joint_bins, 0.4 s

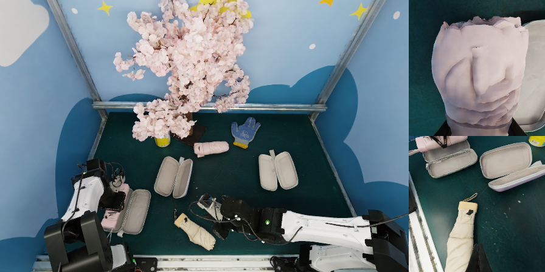R joints 75 73 40 -9 6 7, 140 30 126, 35 65 -67, 87 -49 -2, 0. L joints 22 77 45 -54 1 30, 203 379 56, 7 0 -100, -14 -99 -1, 45. Camera -122 67 891, 63 -3 -78, -1 -100 3

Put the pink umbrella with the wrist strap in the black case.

140 156 129 173 131 124 0 128 128 127 129 128 127 108
